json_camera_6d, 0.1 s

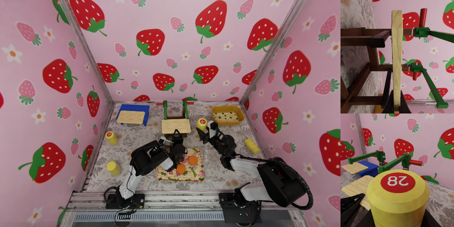R 187 81 827, -54 -64 54, 84 -42 34, 56. L 41 118 902, -5 -77 64, 0 -64 -77, 6. Camera 893, 0 -64 -77
{"right": {"position": [0.187, 0.081, 0.827], "rotation": [-0.007, -0.641, -0.767, 0.843, -0.417, 0.341], "gripper": 0.056}, "left": {"position": [0.041, 0.118, 0.902], "rotation": [-0.999, 0.034, -0.035, 0.005, -0.641, -0.768], "gripper": 0.006}}

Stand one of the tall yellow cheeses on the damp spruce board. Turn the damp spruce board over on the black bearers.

{"right": {"position": [0.187, 0.081, 0.827], "rotation": [-0.006, -0.641, -0.768, 0.843, -0.415, 0.341], "gripper": 0.045}, "left": {"position": [0.043, 0.112, 0.912], "rotation": [-0.999, 0.026, -0.020, -0.001, -0.641, -0.767], "gripper": 0.004}}
